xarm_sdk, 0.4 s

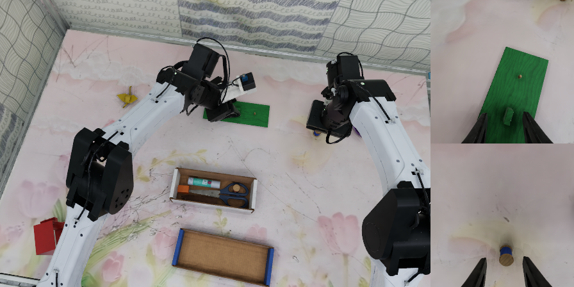R 512 -222 40, 18 -2 -98, -17 -99 -1, 41. L 542 12 28, 23 -61 -76, -94 -35 0, 41. Camera 150 12 767, 35 4 -94, 15 -99 1
right.set_servo_cartesian([512.5, -222.4, 39.8, -179.4, -10.3, -9.7])
right.set_gripper_position(403)
left.set_servo_cartesian([542.2, 12.0, 28.5, 179.8, -40.7, -69.5])
left.set_gripper_position(402)

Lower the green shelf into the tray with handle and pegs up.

right.set_servo_cartesian([508.6, -224.0, 24.4, -179.7, -9.2, -9.6])
right.set_gripper_position(407)
left.set_servo_cartesian([541.4, 8.6, 15.7, 179.6, -39.6, -69.5])
